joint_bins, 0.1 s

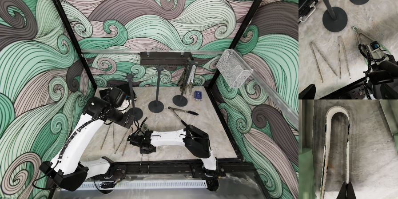R joints 74 120 84 -52 7 71, 130 68 14, 14 -1 -99, 5 -100 1, 2. L joints -29 69 91 -89 -2 -4, 199 199 298, 36 -16 -92, -41 -91 0, 94. Camera -147 74 865, 65 -2 -76, -2 -100 1

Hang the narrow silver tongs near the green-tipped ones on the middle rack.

128 127 129 127 128 128 0 128 128 128 128 128 128 255
